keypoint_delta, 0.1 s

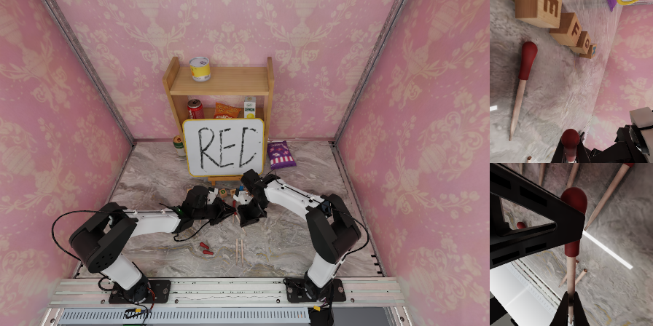R -13 790 333, -44 87 -22, 77 49 40, 5. L -53 795 393, 81 52 29, 46 -86 23, 11. Camera 874, 0 78 63, 100 1 0

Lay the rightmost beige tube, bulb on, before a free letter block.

R495499507507502500499497495 L500500500495509498505490503
